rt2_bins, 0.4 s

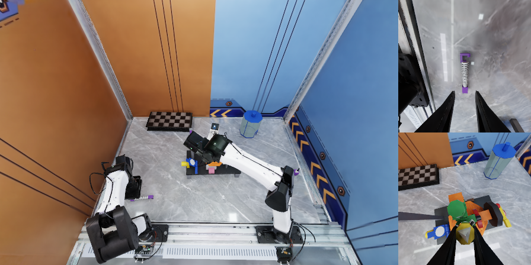R 320 -2 248, 69 -15 -71, -22 -97 0, 27. L 159 365 76, 1 -1 -100, 99 10 1, 36. Camera -131 52 897, 64 1 -77, 1 -100 -1

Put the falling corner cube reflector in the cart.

0 128 128 124 128 128 128 255 128 128 128 128 128 128 157
